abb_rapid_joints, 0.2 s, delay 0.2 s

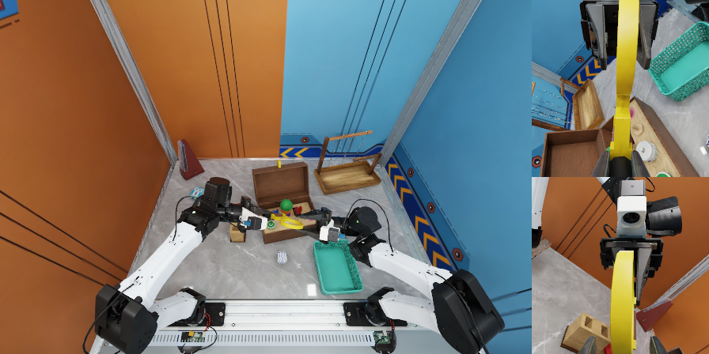R joints 27 68 28 51 -60 -34, 203 -39 272, 5 100 9, 72 -9 68, 39. L joints -24 67 57 -26 53 76, 232 56 268, 12 -93 -35, -73 16 -67, 16. Camera -127 59 879, 65 1 -76, 0 -100 -1
T_ROB_R: MoveAbsJ [26.5,67.9,27.9,51.3,-60.3,-34.3], vmax, fine, tool0;
T_ROB_R: g_MoveTo 38.5;
T_ROB_L: MoveAbsJ [-24.0,67.2,57.0,-25.7,53.3,76.3], vmax, fine, tool0;
T_ROB_L: g_MoveTo 15.6;

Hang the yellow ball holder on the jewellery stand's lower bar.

T_ROB_R: MoveAbsJ [26.3,68.8,29.0,52.1,-58.2,-33.5], vmax, fine, tool0;
T_ROB_R: g_MoveTo 38.4;
T_ROB_L: MoveAbsJ [-24.0,66.5,57.7,-25.7,52.3,75.8], vmax, fine, tool0;
T_ROB_L: g_MoveTo 0.0;
